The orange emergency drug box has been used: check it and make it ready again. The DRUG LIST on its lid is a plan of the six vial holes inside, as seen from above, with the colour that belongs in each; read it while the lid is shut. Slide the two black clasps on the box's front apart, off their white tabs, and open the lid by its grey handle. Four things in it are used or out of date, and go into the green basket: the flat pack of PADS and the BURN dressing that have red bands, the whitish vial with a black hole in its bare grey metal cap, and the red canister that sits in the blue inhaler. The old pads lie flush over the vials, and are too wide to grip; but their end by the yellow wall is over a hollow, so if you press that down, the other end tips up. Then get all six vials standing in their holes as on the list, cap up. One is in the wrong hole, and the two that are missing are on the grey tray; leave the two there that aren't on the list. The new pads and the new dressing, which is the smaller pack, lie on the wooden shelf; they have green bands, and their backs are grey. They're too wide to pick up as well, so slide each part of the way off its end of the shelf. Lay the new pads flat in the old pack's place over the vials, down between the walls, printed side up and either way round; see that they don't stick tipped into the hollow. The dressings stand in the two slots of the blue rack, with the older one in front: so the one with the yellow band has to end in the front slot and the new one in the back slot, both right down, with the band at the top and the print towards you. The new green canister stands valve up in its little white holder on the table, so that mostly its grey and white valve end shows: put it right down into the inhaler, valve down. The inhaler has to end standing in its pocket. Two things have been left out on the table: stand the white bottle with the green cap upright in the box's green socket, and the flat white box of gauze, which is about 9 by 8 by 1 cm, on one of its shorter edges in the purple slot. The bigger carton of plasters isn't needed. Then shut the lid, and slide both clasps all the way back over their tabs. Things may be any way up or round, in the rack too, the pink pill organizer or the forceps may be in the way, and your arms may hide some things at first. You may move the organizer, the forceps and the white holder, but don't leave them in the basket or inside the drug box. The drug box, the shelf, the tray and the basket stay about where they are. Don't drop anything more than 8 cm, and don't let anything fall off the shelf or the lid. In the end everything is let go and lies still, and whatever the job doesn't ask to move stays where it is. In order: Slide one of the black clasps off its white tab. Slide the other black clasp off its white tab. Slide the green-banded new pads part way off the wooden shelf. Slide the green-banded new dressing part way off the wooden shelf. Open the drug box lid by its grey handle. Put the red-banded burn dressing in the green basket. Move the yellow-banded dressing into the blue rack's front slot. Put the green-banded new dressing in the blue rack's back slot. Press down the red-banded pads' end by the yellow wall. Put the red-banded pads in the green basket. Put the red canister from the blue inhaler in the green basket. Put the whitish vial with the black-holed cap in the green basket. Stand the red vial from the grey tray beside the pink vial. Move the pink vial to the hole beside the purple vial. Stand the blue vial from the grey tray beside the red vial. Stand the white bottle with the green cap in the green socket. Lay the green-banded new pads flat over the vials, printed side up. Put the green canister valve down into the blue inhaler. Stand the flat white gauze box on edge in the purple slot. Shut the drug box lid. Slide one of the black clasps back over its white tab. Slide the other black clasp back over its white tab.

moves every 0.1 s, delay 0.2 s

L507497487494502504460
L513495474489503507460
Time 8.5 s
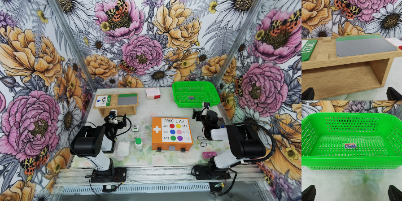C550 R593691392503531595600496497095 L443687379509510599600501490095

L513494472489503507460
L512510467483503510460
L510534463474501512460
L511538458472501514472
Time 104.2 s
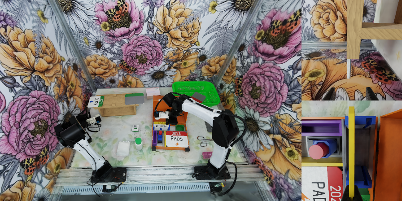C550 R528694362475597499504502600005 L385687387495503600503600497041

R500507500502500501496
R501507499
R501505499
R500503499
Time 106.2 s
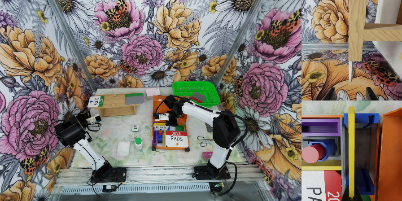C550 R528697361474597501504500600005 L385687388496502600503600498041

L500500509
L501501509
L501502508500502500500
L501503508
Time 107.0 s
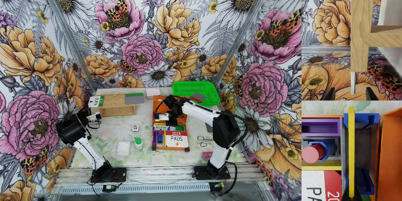C550 R528697361474597501504500600005 L385686394499500600501600500041

L501503508
L501500508501501501500
L501499509501502501500
L500500508
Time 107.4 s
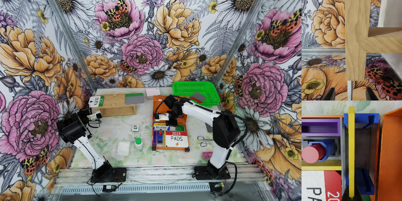C550 R528697361474597501504500600005 L386687396501500600500600500041

L500502505
L500504502
L501504501
L501504501
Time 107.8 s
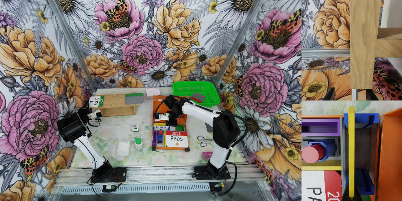C550 R528697361474597501504500600005 L385686398502499600499600501041

L501503501
hold
hold
hold
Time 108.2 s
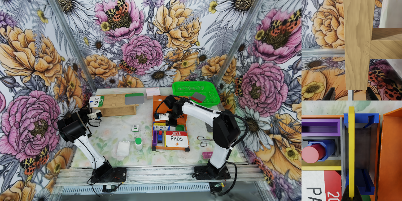C550 R528697361474597501504500600005 L385687398502500600500600500041

hold
L500500500501500500460
L500500500501500500460
L500499500501500501480
hold
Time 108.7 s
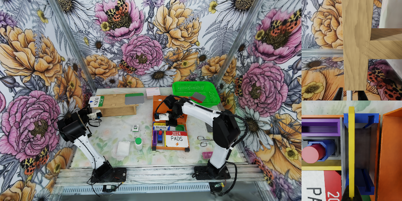C550 R528697361474597501504500600005 L385686398502499600500600501004

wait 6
R502501499499500500522 L499491499499500499496
R503501498498499499522 L497481499498500498496
R507489495497499498517 L495470499498500498496
R511475493496499498500 L493458499
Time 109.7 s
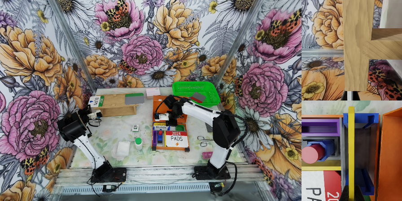C550 R529697361474597502504499600025 L385687398502500600501600500004

R511463495497500500500 L498450499502499499496
R509454497 L503449498503498499496
R503457500496504506500 L517458496504497496496
R498463502493507510500 L528467495505496493496
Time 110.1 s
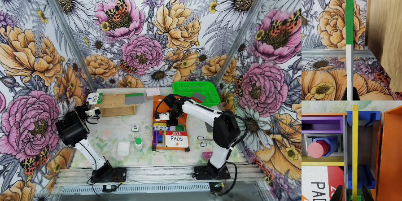C550 R530692361476597500504501600025 L385675398502499600500600501004

R494472501490509512500 L536477495505496491496
R490476501488511513500 L536480494505496491496
R486479502487512513500 L533474492507494492496
R485482503487512513500 L531470491508494493496
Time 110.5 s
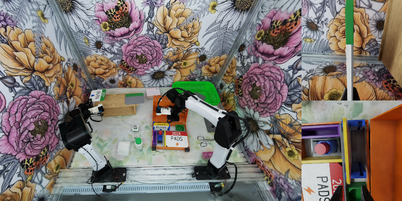C550 R529684363468595499511504599025 L397670398502497600507600502004

R485482505486512512500 L532468492509494493496
R485480506485513513500 L532470492509493492496
R484478507486513513500 L530473492508493492496
R485477506486513513500 L531473491508493492496
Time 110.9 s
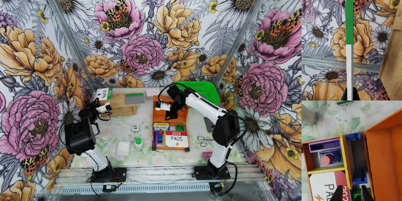C550 R525679366459591495522515596025 L411665397501493600513599506004

R484475506486512513500 L529471491509493492496
R484475507486512513500 L529472490509493491496
R484474508486512513500 L529472490509493491496
R484473508485513513500 L529472489509493491496
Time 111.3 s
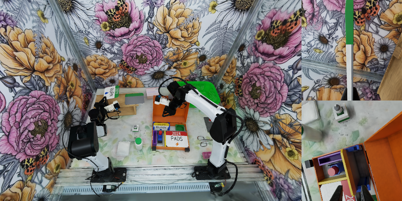C550 R520674369449586493531526591025 L425661396499490599519598510004

R484472509486512513500 L528471489509493491496
R484471509486512514500 L527472489509493491496
R485471509486512514500 L527472489509492490496
R485471510486512514500 L527473490509492490496
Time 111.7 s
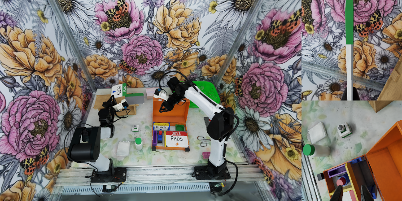C550 R515667373440580493539537584025 L440657395498485599524596515004

R485471511486512513500 L527471490510494490496
R484470512487512513500 L526468491510495490496
R485471512488511513500 L527466493511496490496
R489476510490509511500 L519469495510496491496
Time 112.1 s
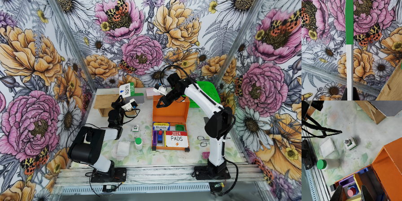C550 R510660376432573494545549575025 L453655393497483598529594517004

R485471514489510514500 L509476497507497493496
R481465519488513516500 L500483499505498495496
R478460523488515519500 L496485500505498496496
R477458524488516520500 L496485500505499497496
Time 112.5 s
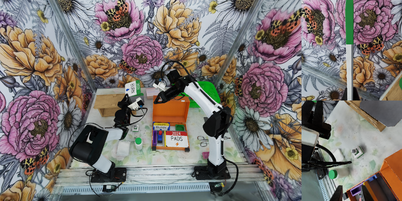C550 R506654379425566496548559565025 L461651392496479598533592521004

R477458524487516520500 L496485500505499497496
R476457524488516520500 L496484499505499497496
R476460524488516521500 L497484499505499496496
R476465522488516520500 L497484499505499496496
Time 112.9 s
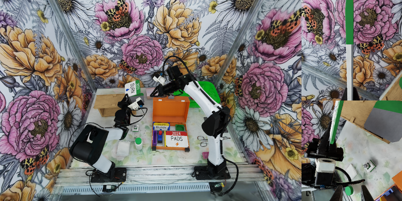C550 R500645386416554504549573547025 L461651393496479598533592521004

R481473515491511516500 L497485499504499497496
R483474512492511516500 L497489499503500497496
R485474512494511516500 L498493498
R489476509496510513500 L498494498
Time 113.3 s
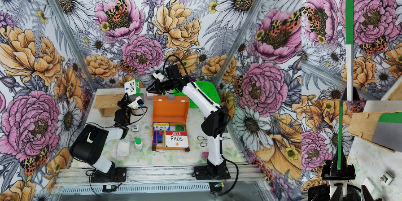C550 R493641391411543510545585529025 L461648393495476597535591524004

R490472506501506510500 L498495498
R492467504505503508500 L498497499
R493470502506501507500
R493474502506501505500
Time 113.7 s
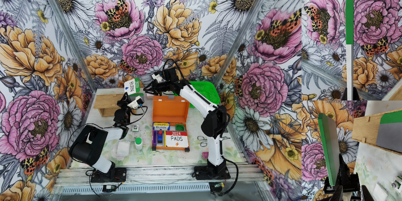C550 R489643393409539514541589518025 L461647392495475597536590525004

R492477502506500505500
R491480503506500504500
R492482504506500504500
R495484505505500503500
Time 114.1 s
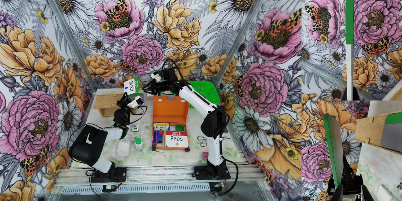C550 R487642392409538514540590518025 L460647392495475597536590525004

R497487506505500503500
R498488506505500503500
R498490506504500502500
R498490506504500502500
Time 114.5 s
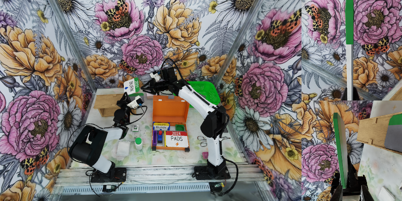C550 R486640392408537515539590519025 L460647392495475597536590525004

R499491505504500502500
R500495503
R500498502
hold
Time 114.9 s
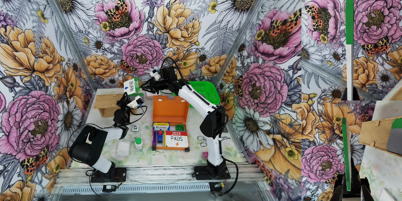C550 R485638393408535516537590521025 L460647392495475597536590525004

hold
hold
hold
R497501500501499500520
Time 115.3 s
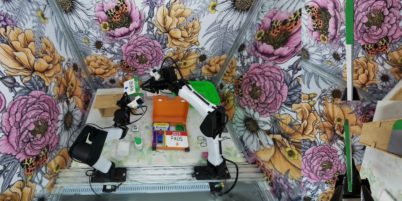C550 R485638393407534516537590522025 L460647392495475597536590525004

R494502501501498500520
R493502501501498500511
R492502500
R491502497501497500500
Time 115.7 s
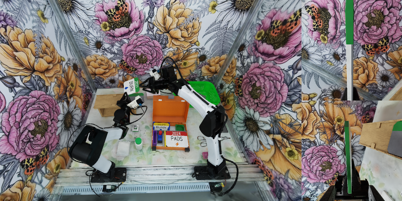C550 R484638395407534516537590523045 L460647392495475597536590525004

R491501496
R490501496
R490502496
R491501497
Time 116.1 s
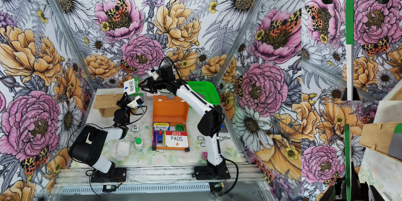C550 R482639395407534516537590525045 L460647392495475597536590525004

R491503497500498500500
R491503498
R492503499
R491502498500498500500
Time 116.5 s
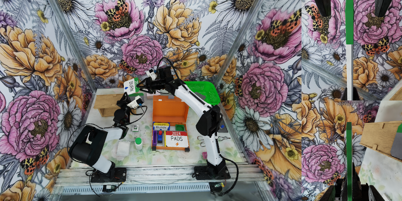C550 R480639395407533514536590526045 L460647392495475597536590525004

R490502498
R491502498
R491504497500498500500
R491504498
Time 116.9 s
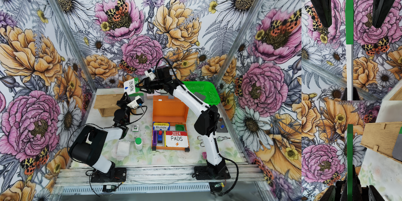C550 R477640395406533514535590527045 L460647392495475597536590525004

R492503498
R494502498
R496501497
R497500497
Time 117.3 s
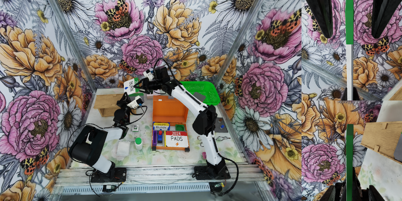C550 R475641395406533513535590527045 L460647392495475597536590525004

R498500498
R498500498
R498500498
R498500498
R498500499
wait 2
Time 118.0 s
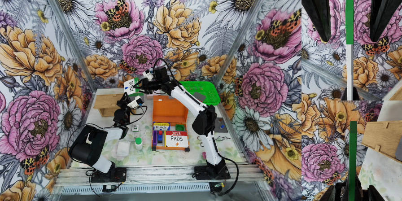C550 R475641395406532512535590528045 L460647392495475597536590525004

R501502500
R501502499
R501502499
R501502499
R501502499
R501502499
R501502499
R501502499
R501502499
hold
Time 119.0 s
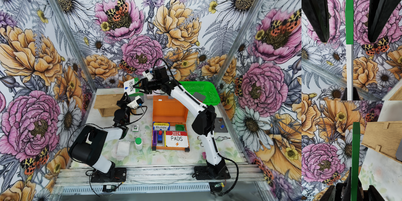C550 R474641395406533512535590528045 L460647392495475597536590525004

hold
R501497500
R500496500
R500496500
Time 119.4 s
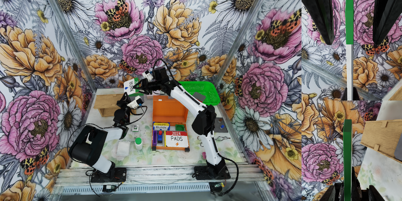C550 R475642395406533512535590527045 L460647392495475597536590525004

R500496500
R500496500
R500496500
R500496500501499501460
R500496500501499501460
R500496500501499501474
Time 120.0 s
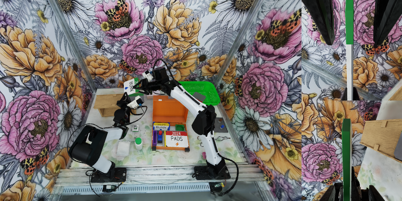C550 R475642395407534512536590527026 L460647392495475597536590525004

R500498500501500500495 L500498500
R500497500 L499498500
R500497500 L499498500
R500498501
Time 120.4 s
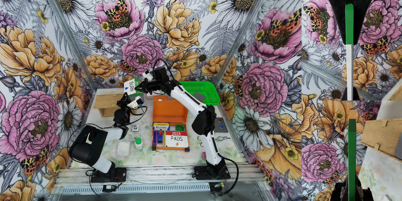C550 R475642394407534512536590525004 L460647392495476597536590524004

hold
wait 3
L500500500500500500540
L500500500500500500540
L500500500500500500529
